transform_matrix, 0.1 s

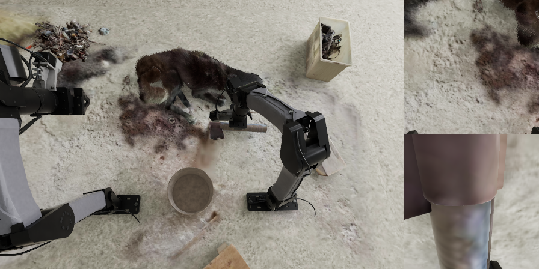R 318 -180 48, -2 -3 -100, 100 -8 -2, 27. L 278 352 319, 50 0 -87, 1 -100 0, 92. Camera -8 1 818, 34 -4 -94, -2 -100 4
right matrix: 0.079 0.997 -0.024 0.318 0.996 -0.080 -0.032 -0.180 -0.033 -0.022 -0.999 0.048; gripper: 0.027
left matrix: 0.869 0.006 0.495 0.278 0.006 -1.000 0.001 0.352 0.495 0.002 -0.869 0.319; gripper: 0.092

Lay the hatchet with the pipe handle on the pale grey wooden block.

right matrix: 0.089 0.995 0.048 0.325 0.996 -0.089 0.009 -0.176 0.013 0.047 -0.999 0.080; gripper: 0.000
left matrix: 0.869 0.005 0.496 0.277 0.006 -1.000 0.001 0.352 0.496 0.002 -0.869 0.319
